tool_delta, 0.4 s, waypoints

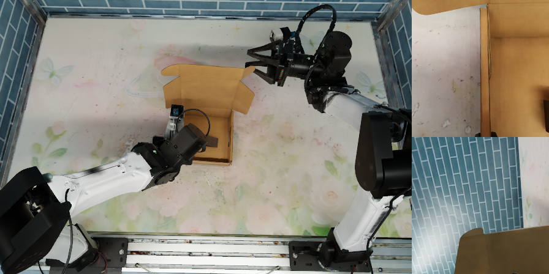R 113 629 444, -99 1 17, -1 99 -13, 40. L -77 787 291, 1 79 61, 100 3 -6, 6. Camera 839, 0 93 36, 100 0 0

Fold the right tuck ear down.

R503510513500496500501 L500500500500500500495
